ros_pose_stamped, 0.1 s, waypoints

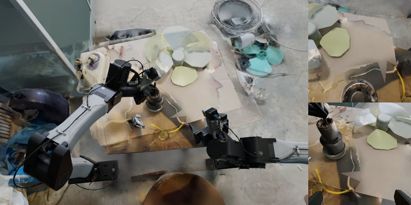R 146 -145 166, 79 35 -51, 40 -91 0, 91. L 289 19 161, 17 -79 -59, -96 -27 9, 8. Camera -18 37 894, 32 -2 -95, -9 -100 -2
right_pose: {position: {x: 0.1461, y: -0.1449, z: 0.1655}, orientation: {x: -0.850, y: -0.179, z: -0.485, w: 0.103}}
right_gripper: {position: 0.0910}
left_pose: {position: {x: 0.2885, y: 0.0192, z: 0.1609}, orientation: {x: 0.724, y: -0.520, z: 0.335, w: 0.304}}
left_gripper: {position: 0.0080}

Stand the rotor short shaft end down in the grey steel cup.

right_pose: {position: {x: 0.1460, y: -0.1465, z: 0.1590}, orientation: {x: -0.852, y: -0.179, z: -0.483, w: 0.095}}
right_gripper: {position: 0.0917}
left_pose: {position: {x: 0.2888, y: 0.0204, z: 0.1516}, orientation: {x: 0.723, y: -0.525, z: 0.338, w: 0.297}}
left_gripper: {position: 0.0000}
